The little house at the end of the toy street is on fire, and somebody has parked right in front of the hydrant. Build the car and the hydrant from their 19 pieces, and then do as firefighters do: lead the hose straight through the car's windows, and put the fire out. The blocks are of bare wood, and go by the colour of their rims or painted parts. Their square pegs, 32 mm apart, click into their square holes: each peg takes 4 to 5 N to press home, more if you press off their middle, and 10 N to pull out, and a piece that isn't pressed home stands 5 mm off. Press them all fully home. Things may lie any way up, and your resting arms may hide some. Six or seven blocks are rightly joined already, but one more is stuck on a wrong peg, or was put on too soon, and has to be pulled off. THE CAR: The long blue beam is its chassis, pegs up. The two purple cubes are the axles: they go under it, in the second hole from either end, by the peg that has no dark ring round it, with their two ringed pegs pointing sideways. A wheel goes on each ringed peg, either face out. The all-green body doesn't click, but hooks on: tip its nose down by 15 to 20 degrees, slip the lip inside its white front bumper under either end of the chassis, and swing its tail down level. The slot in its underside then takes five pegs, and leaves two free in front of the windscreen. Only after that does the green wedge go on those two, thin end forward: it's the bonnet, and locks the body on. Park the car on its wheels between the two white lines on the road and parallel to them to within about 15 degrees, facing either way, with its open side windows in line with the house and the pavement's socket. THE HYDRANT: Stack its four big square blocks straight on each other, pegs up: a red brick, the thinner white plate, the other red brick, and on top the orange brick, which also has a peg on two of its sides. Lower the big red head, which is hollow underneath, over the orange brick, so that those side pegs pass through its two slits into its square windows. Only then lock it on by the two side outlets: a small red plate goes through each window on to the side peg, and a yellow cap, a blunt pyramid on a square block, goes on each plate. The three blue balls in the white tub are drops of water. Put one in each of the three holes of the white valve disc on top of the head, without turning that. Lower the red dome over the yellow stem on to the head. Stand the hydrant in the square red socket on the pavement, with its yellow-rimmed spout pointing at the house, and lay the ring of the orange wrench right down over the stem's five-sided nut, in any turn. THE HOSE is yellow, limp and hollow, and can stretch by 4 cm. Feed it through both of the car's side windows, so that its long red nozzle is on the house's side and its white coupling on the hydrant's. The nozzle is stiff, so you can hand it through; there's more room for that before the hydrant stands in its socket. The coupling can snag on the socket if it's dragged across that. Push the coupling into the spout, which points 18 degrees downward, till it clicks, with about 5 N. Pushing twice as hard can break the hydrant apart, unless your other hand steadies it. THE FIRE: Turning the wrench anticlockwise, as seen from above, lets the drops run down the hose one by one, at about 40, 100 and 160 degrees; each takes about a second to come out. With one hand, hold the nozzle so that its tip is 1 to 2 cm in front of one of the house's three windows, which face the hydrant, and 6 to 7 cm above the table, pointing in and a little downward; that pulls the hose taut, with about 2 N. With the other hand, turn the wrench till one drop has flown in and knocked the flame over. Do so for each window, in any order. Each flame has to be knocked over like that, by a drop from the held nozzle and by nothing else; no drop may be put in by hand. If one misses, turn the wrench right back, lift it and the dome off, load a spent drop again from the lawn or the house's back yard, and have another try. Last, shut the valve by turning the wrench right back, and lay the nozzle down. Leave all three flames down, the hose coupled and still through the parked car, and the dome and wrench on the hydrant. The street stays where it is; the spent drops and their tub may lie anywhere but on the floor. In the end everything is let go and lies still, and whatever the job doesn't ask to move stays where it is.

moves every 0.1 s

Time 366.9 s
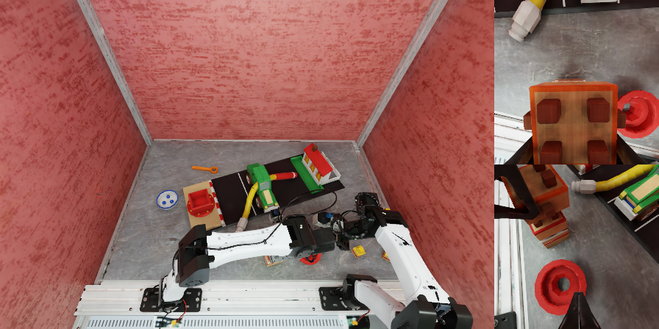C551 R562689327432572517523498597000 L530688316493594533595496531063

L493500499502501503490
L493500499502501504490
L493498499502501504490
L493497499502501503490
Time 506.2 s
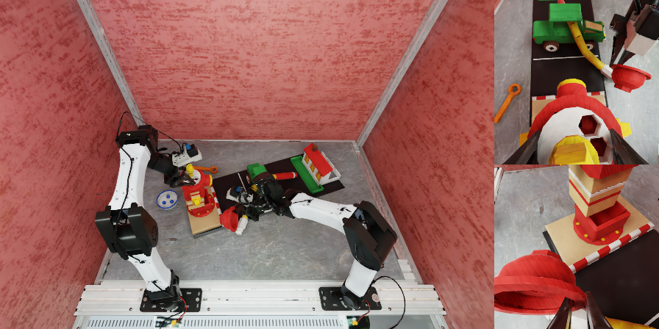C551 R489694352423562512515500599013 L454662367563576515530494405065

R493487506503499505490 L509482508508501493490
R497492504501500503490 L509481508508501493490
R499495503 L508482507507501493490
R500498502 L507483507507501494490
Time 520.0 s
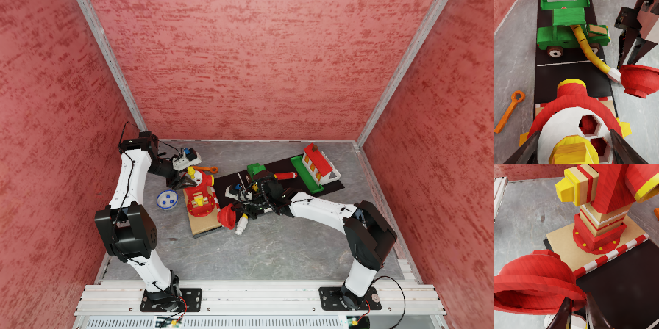C551 R487691353420558513514498599013 L454667370568571519528498404065

L500516498
L499518501
L499518501
L499515501
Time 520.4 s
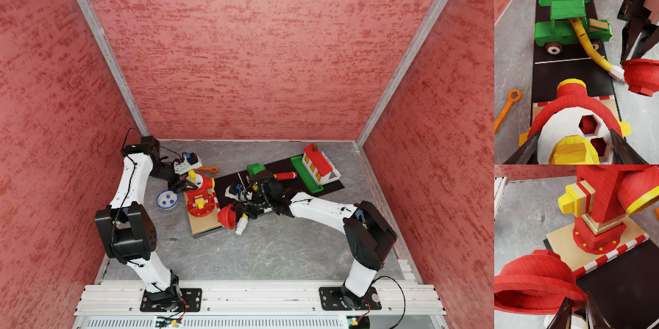C551 R487691353420558513514498599013 L454672369568571519528499404065

L500512501
L497512499499500501490
L495513497498500502490
L493515496497500503490
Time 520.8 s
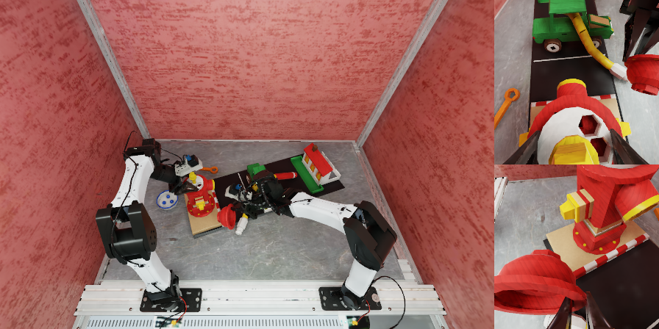C551 R487691353420558513514498599013 L454675369568571519528498404065

L491518494496499504490
L490519494496499504490
L489521493495499505490
L489520494494500505490
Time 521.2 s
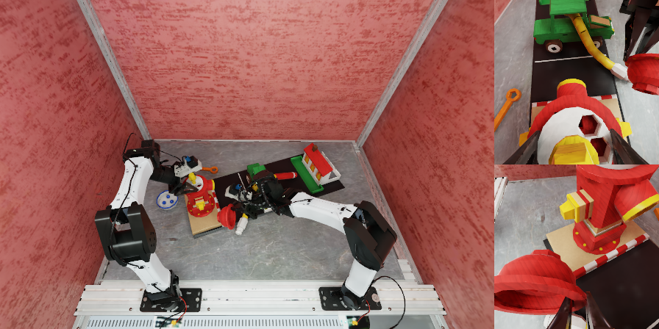C551 R487691353420558513514498599013 L454675369569570520528500404065

L490520494493500505490
L494512497495500504490
L498505499497500502490
L498505499497500502490
L497505499497500502490
L497505499497500502490
L497505499497500502490
L497505499497500502490
L497505499497500502490
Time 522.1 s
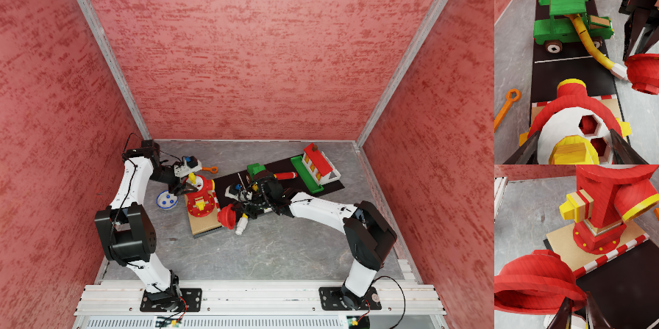C551 R487691353420558513514498599013 L454675369569570520528500404065

L497505499497500502490
L497506500497500502490
L497506500497500502490
L497507500497500502490
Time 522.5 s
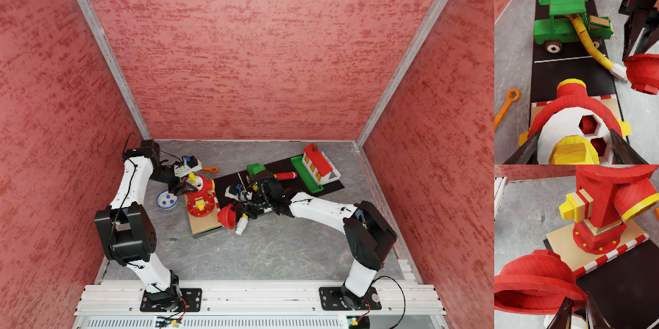C551 R487691353420558513514498599013 L454674369569570520528500404065

L497509500497500502490
L497509500497500502520
L497509500497500502520
L497509500497500502519
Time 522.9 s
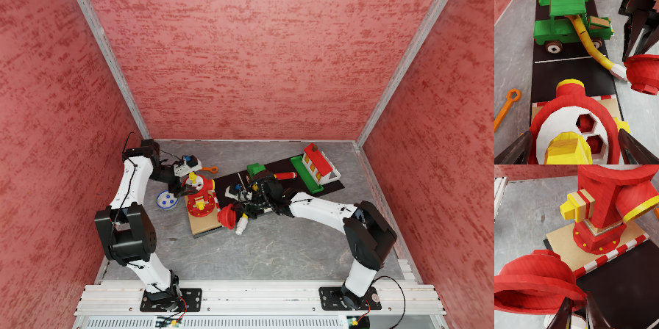C551 R487691353420558513514498599013 L454674369569570520528500404083

L497511499497500502500
L498511499497500502500
L498511499497500502500
L498511499497500502500
L498511499497500502500
L497511500497500502500
L497510499497500502500
L498510499
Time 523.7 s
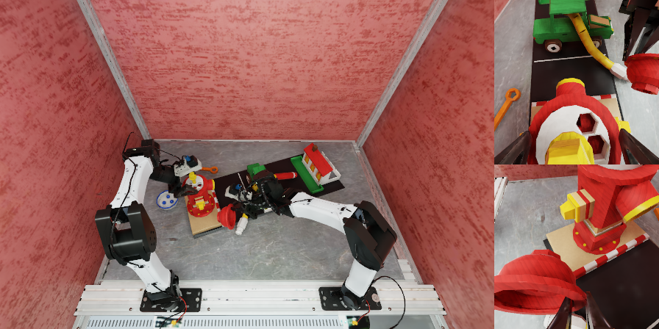C551 R487691353420558513514498599013 L454675369569570520528499404084

L498508499
L498507499
L498507499
L498507499
L498507499
L498507499
L499506499
L499505499
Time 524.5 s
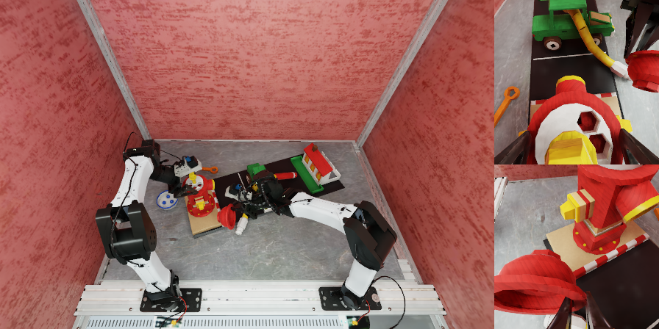C551 R487691353420558513514498599013 L453676369568571519528499404084

L500503498
L500503498
L500503498
L500503498
L500503498
L500503499
L500503499
L499503499
L499503499
L499503499
L500503498
L500503498
R506493500501500505490 L491494496
R513485501502501510490 L482485493
R521476501503501516490 L479481493496493501500
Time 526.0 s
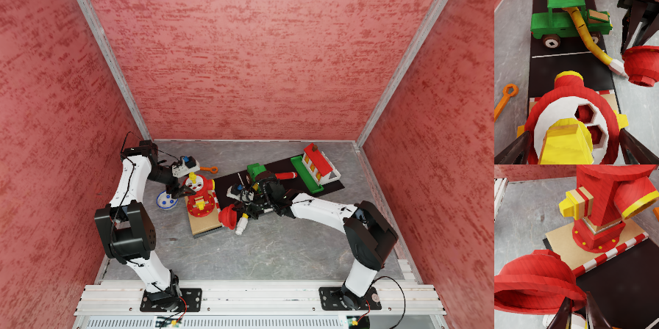C551 R490692354419556513515499599013 L450675368567572518529497404084

R526464501504501521490 L480478495494488501500
R523453501506500524490 L485478496491483501500
R520450500507500525490 L485476497490479502500
R517455498506499524490 L482475500490476502500
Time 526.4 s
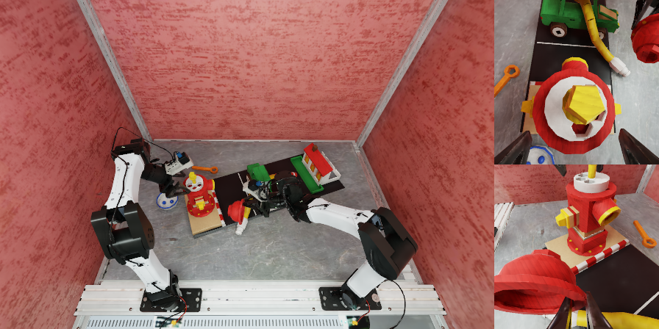C551 R498683356410540518519499598013 L445673367563575519542487410084

R516460497505498522490 L480476501490475503500
R514465497505498519490 L479478504490474503460
R513467496505499517490 L479480506490474503460
R508473495504499512490 L479484507489473503465
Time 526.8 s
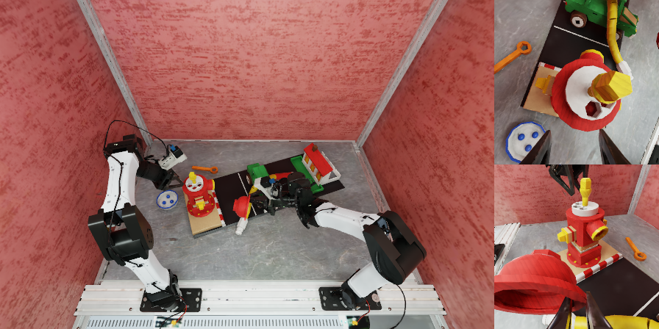C551 R502677356405525519520500598013 L440669368556580524562479425042

R505479495503499508490 L478488509489473503485
R503484496503499505490 L479496509488473503492
R503489497502499504490 L479502510488473502500
R503491497501500503490 L480507510488473502500
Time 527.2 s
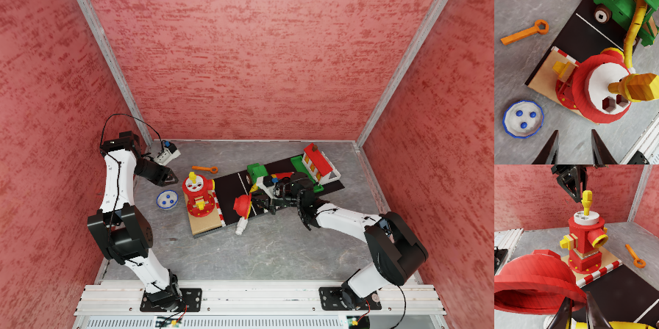C551 R502674356404521518518499598013 L435669369549584524577472442031

R503492497 L480508512489473503500
R504493497 L481509512489473504500
R504493497 L481510512490472504500
R503493497 L483512512490472504500
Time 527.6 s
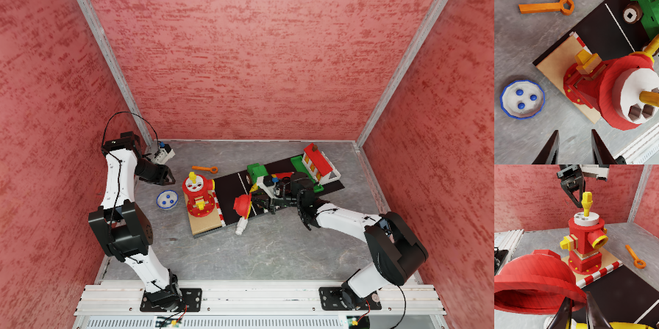C551 R502674356404520518518500598013 L430674370539589522590468471031

R504493497 L484513512490473504500
R504493497 L485515511490473503500
R503493497 L486517511489473503500
R503493497 L488517510490473504500
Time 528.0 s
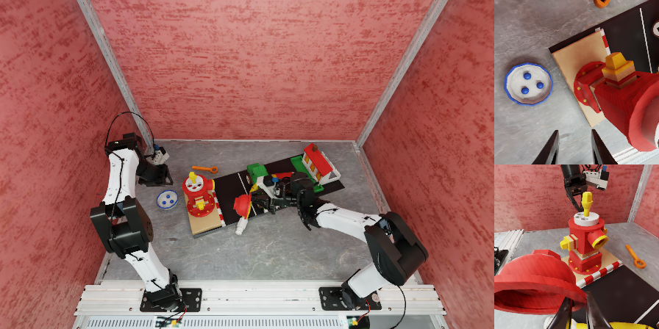C551 R502674356404520518518500598013 L427679371532593519595468495031

R504493497 L489516510490473504500
R504493497 L489516510490473504500
R504493497 L488516510490473504500
R503493497 L487516510490473505500
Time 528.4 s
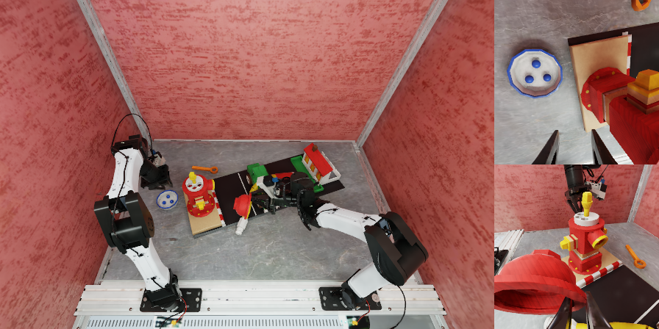C551 R502674356404520518518500598013 L424686372525596511593473525031

R503493497 L487515510490473505500
R503494498 L488514510490474505500
R503496498 L487512511491473505500
R503497498 L487511512491473505500
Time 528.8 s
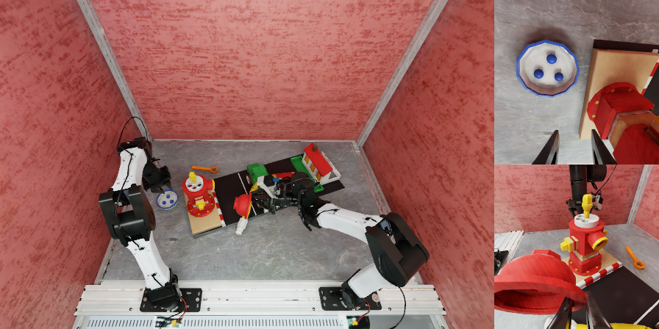C551 R502673355404520518518499598013 L421694373520598503585481550031

R503497498 L488510511491473506500
R503497498 L489511509490474505500
R503496498 L490511506489474505500
R502497499 L490511505489474505500
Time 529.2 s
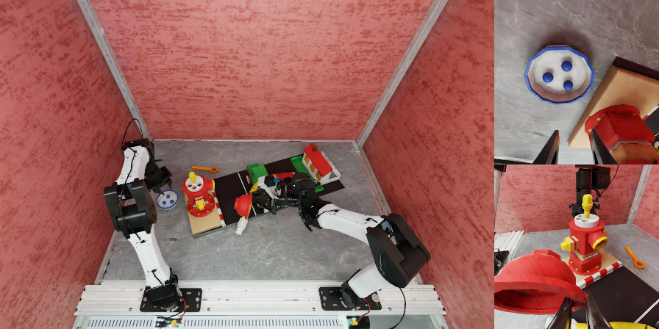C551 R503673355404519518519500598013 L419699375518598496573489568031

R501497500 L490510504490475505500
L492505503493481505500
L493503503494483504500
L493502503494485504500
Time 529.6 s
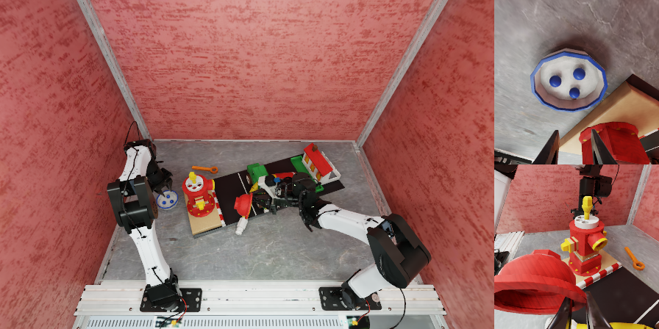C551 R503672355404519518519499598013 L418703376517598489558499582031

L494501504495487504500
L495503502496491503500
L496503500497493503500
L496503501498494503500
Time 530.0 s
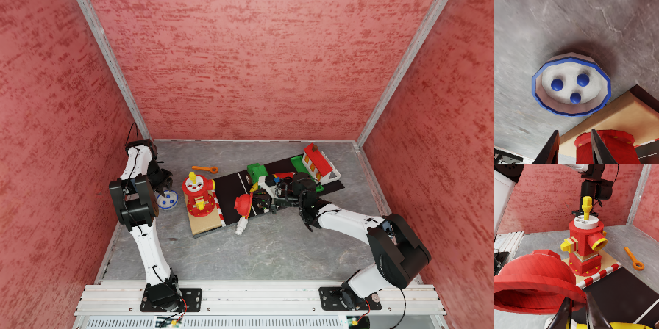C551 R503672355404519518519499598013 L417705376516598487552503586031

L497505501499495503500
L497505501499496502500
L497504501499497502500
L497502502500498502500
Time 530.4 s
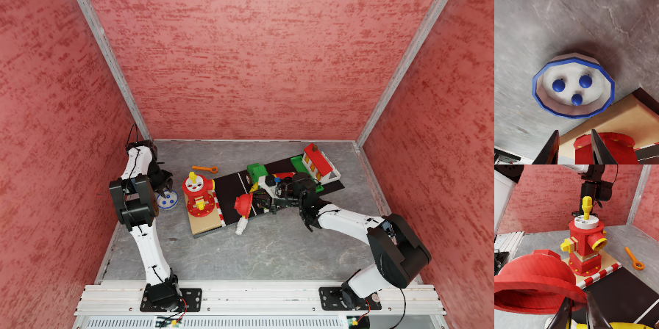C551 R503672355403519518519499598013 L417706376516598486549504587031

L497501502
L496501502
L497500502
L497500502
L497500502
L497500502
L497500502
L497500502
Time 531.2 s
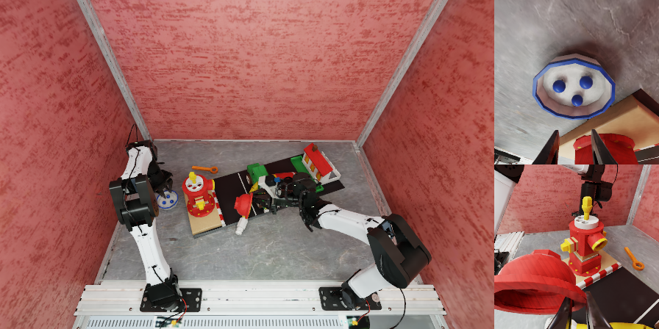C551 R503672355403519519519499598013 L417707376516598486549505587031

L497500502
L498500502
L499500502
L500499502
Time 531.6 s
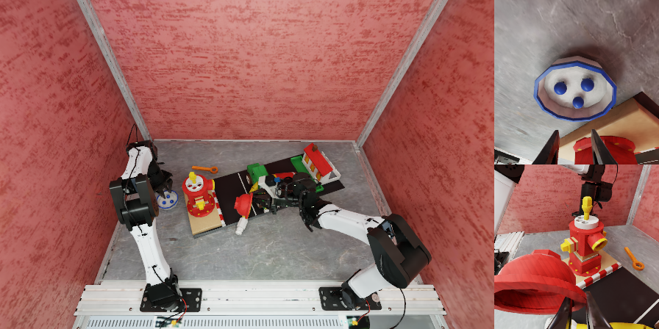C551 R503672355403519519519499598013 L416707376515598486548506588031

L500499502
L500499502
L500499502
L500498502
L500498502
L499498502
L499498502
L500498502
L500498502
L500498502
L500498502
L501504502
L502510502
L502513501
L504516499499500501500
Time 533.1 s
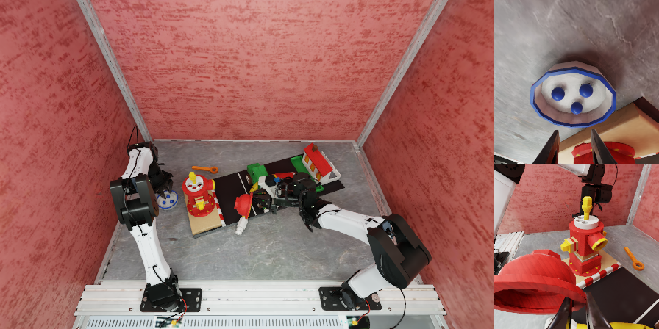C551 R503672355403519519519499598013 L416709376515598486547505588031

L504517498
L504518498
L504516498
L502514499
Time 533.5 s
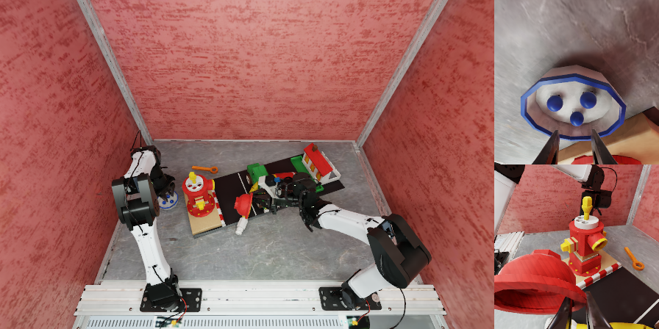C551 R503672355403519519519499598013 L417714376514598486547506588031

L502512499
L503512498
L503509498
L503509499
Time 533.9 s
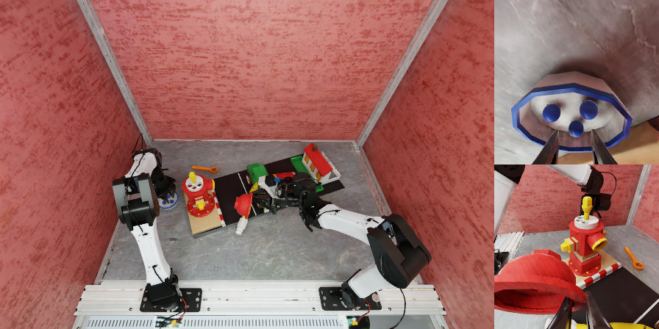C551 R503672355403519519519499598013 L417717376514598486547506588031

L503510498
L503509497
L503507497
L502504498
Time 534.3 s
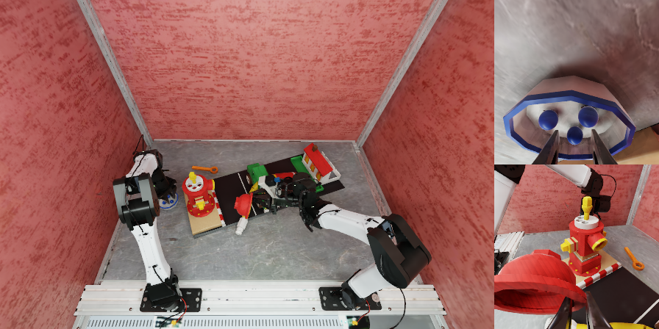C551 R503672355403519519519499598013 L418718376514598487547506588031

L502503498
L502503497
L502502497
L502502497
L502502497
L502502497
L502502497
L502502497
L502502497
L502502497
